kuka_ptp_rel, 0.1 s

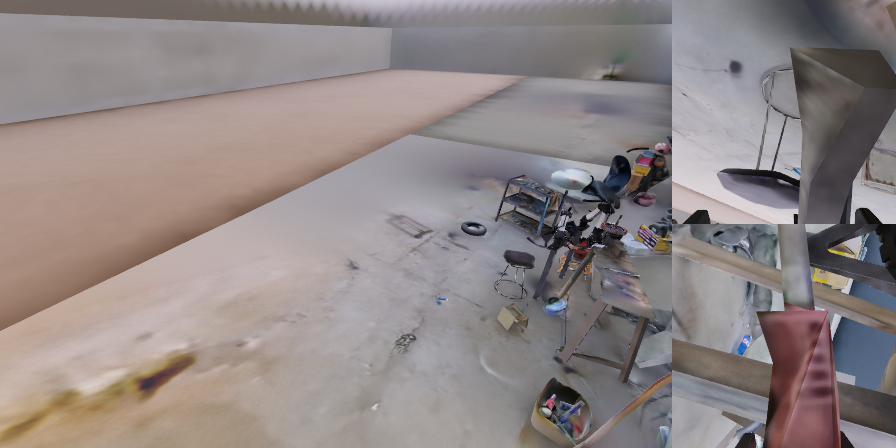R joints 108 149 70 -35 66 15, 55 20 586, 92 13 -37, 33 23 91, 37. L joints -37 123 31 -7 31 -102, 95 128 568, -41 -34 -85, 87 -43 -25, 67. Camera 933 -3725 2513, -70 52 -49, 59 80 0

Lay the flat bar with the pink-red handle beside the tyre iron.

R: PTP_REL {A1 -0.16, A2 0.14, A3 0.19, A4 -0.25, A5 0.00, A6 0.15}
R: GRIP(0.0)
L: PTP_REL {A1 0.81, A2 -1.26, A3 0.21, A4 -1.69, A5 -0.07, A6 0.99}
L: GRIP(67.3)
